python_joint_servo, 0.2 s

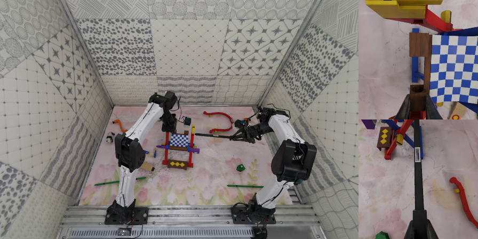R joints -12 104 89 -79 -45 -98, 342 -256 167, 9 70 -71, 99 -12 2, 16. L joints -26 123 127 -86 13 69, 380 83 182, 3 -27 -96, -99 10 -6, 20. Camera -118 57 881, 64 -1 -77, 0 -100 0
right.servo_j([-0.210, 1.809, 1.546, -1.380, -0.786, -1.715])
right.gripper.move(0.016)
left.servo_j([-0.457, 2.148, 2.225, -1.497, 0.220, 1.197])
left.gripper.move(0.020)

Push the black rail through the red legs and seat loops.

right.servo_j([-0.201, 1.808, 1.546, -1.369, -0.787, -1.703])
right.gripper.move(0.000)
left.gripper.move(0.000)
